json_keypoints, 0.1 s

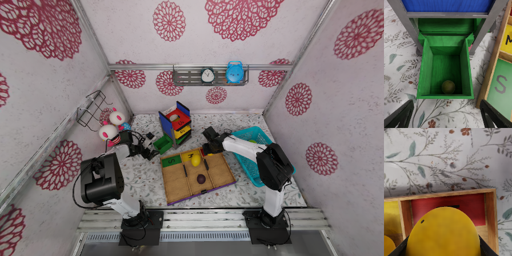R 370 -62 51, 34 8 -94, 20 -98 -1, 68. L 377 307 73, 49 -53 -69, -73 -68 0, 91. Camera -61 61 800, 64 0 -77, -1 -100 0
{"right": {"points": [329.6, -70.9, 163.2, 361.4, -18.8, 50.9, 378.8, -104.9, 50.3]}, "left": {"points": [317.5, 370.7, 155.0, 336.0, 269.0, 72.6, 417.6, 344.3, 72.8]}}

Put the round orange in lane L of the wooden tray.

{"right": {"points": [328.0, -74.5, 163.7, 359.5, -26.7, 50.3, 375.0, -108.9, 50.8]}, "left": {"points": [317.5, 370.5, 155.1, 335.7, 268.5, 72.6, 418.2, 344.6, 73.0]}}
